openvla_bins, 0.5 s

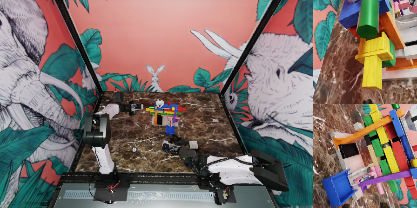R 102 209 780, -38 -51 77, 37 -85 -37, 30. L -104 34 925, 84 6 54, 3 99 -15, 0. Camera 874, 1 -64 -77

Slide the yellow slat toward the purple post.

128 128 128 128 128 128 76 134 129 129 128 128 128 0
